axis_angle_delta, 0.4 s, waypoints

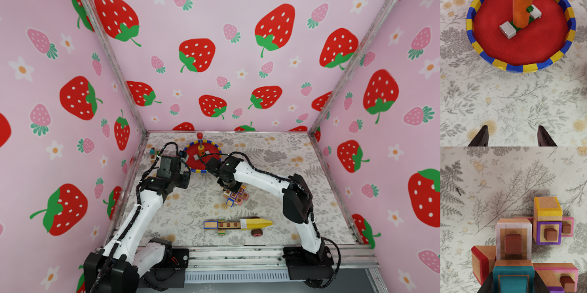R 289 14 108, 26 -13 -96, -50 -86 -2, 31. L 297 233 193, 61 -17 -77, -27 -96 0, 44. Camera -114 86 904, 63 -2 -78, -2 -100 2

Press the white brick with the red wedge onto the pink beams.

right position: -0.6 -0.3 -2.2; rotation: -0.81 0.56 0.18 2.1; gripper: 0.0
left position: 0.0 0.0 0.0; rotation: 0.65 0.74 0.17 0.1; gripper: 4.4
